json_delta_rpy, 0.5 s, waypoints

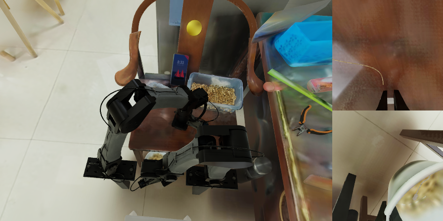R 17 -5 -58, 17 13 -98, 82 54 21, 5. L 217 -73 13, -1 -1 -100, -96 28 1, 10. Camera -174 -16 847, 49 2 -87, 8 -100 2

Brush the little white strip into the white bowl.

{"right": {"position": {"x": 0.0, "y": 0.8, "z": -0.3}, "rotation": {"roll": 0.1, "pitch": -0.2, "yaw": -0.2}, "grip": 0.00}, "left": {"position": {"x": 4.1, "y": 32.9, "z": -0.9}, "rotation": {"roll": 0.5, "pitch": 0.2, "yaw": 26.6}}}
